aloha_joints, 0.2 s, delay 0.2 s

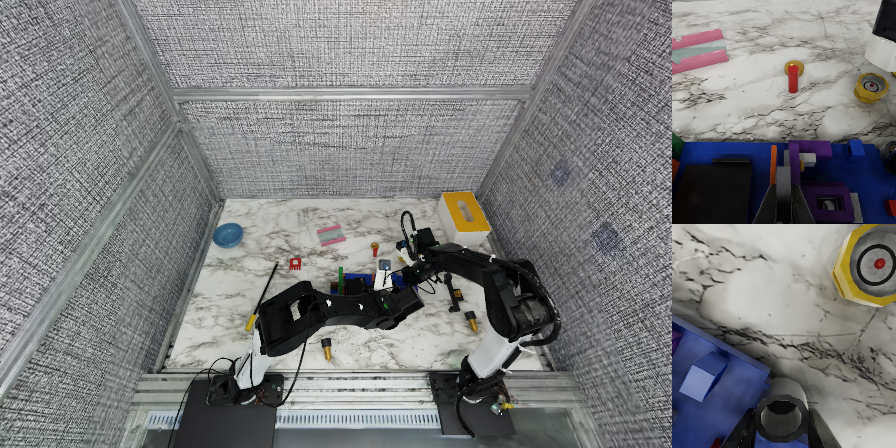R joints 15 100 57 -31 -6 -12, 333 -197 30, 23 16 -96, 47 -88 -4, 32. L joints -69 119 78 -19 -52 -52, 289 -77 89, 85 0 -53, -3 -100 -4, 8. Camera -138 52 897, 64 0 -77, 0 -100 -1
[-1.203, 2.080, 1.355, -0.326, -0.913, -0.900, 0.08, 0.268, 1.742, 0.986, -0.544, -0.107, -0.208, 0.34]

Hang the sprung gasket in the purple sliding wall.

[-1.197, 2.090, 1.376, -0.363, -0.892, -0.917, 0.00, 0.268, 1.742, 0.986, -0.544, -0.107, -0.208, 0.00]
